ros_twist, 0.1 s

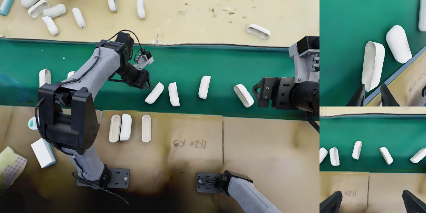R 272 -272 303, 48 1 -88, 1 -100 0, 92. L 368 82 57, -8 -50 -86, -35 -80 50, 25. Camera 103 16 702, 27 1 -96, 5 -100 0

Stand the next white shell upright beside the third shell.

right_twist: {linear: {x: 0.000, y: 0.000, z: 0.000}, angular: {x: 0.00, y: 0.00, z: 0.00}}
right_gripper: {position: 0.092}
left_twist: {linear: {x: 0.031, y: -0.001, z: -0.013}, angular: {x: -0.10, y: 0.04, z: -0.12}}
left_gripper: {position: 0.026}
